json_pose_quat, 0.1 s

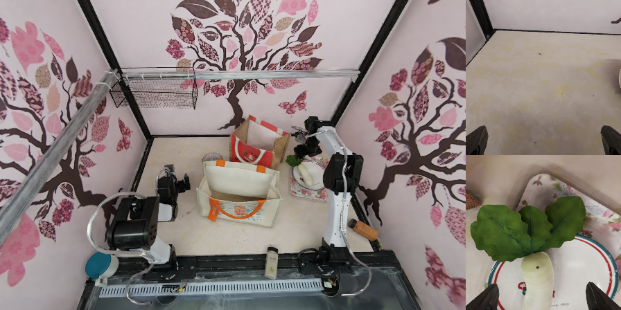R 486 -336 102, 12 -4 -99, 25 -97 7, 77. L 382 330 96, 93 10 -36, 10 -99 -1, 96. Camera -131 68 878, 64 -2 -77, -3 -100 1
{"right": {"position": [0.486, -0.336, 0.102], "rotation": [0.028, 0.990, 0.127, 0.057], "gripper": 0.077}, "left": {"position": [0.382, 0.330, 0.096], "rotation": [0.033, -0.825, -0.038, -0.563], "gripper": 0.096}}

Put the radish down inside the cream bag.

{"right": {"position": [0.474, -0.335, 0.097], "rotation": [0.014, 0.990, 0.134, 0.027]}}
